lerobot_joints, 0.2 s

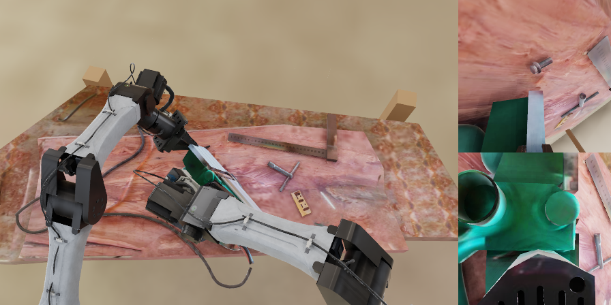R joints 61 111 88 -58 34 13, 276 -7 124, 56 -15 -82, 56 -66 50, 54. L joints -17 143 125 -65 40 -52, 452 57 68, -10 -64 -76, 55 -67 49, 12. Camera -12 -30 893, 47 -1 -88, -3 -100 0
{"right_j1.pos": 61.1, "right_j2.pos": 110.9, "right_j3.pos": 88.2, "right_j4.pos": -57.7, "right_j5.pos": 34.0, "right_j6.pos": 12.6, "right_grip.pos": 58, "left_j1.pos": -17.1, "left_j2.pos": 142.8, "left_j3.pos": 125.0, "left_j4.pos": -65.0, "left_j5.pos": 40.0, "left_j6.pos": -51.5, "left_grip.pos": 13}

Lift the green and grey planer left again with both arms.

{"right_j1.pos": 61.2, "right_j2.pos": 111.1, "right_j3.pos": 88.7, "right_j4.pos": -58.0, "right_j5.pos": 33.4, "right_j6.pos": 12.9, "right_grip.pos": 39, "left_j1.pos": -16.9, "left_j2.pos": 142.5, "left_j3.pos": 124.4, "left_j4.pos": -64.9, "left_j5.pos": 40.0, "left_j6.pos": -51.9, "left_grip.pos": 0}
